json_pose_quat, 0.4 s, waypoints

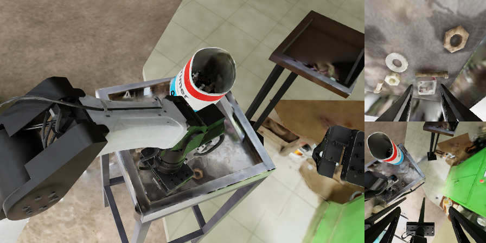R 272 -267 310, 48 2 -87, 1 -100 -2, 95. L 287 -13 15, 0 0 -100, -62 -79 0, 52. Camera -3 -3 694, 56 -2 -83, 23 -96 18
{"right": {"position": [0.272, -0.267, 0.310], "rotation": [0.010, -0.968, -0.001, -0.250], "gripper": 0.095}, "left": {"position": [0.287, -0.013, 0.015], "rotation": [0.002, -0.945, 0.326, -0.001], "gripper": 0.052}}

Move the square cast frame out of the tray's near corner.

{"left": {"position": [0.287, -0.014, 0.015], "rotation": [0.001, -0.945, 0.326, -0.002], "gripper": 0.048}}
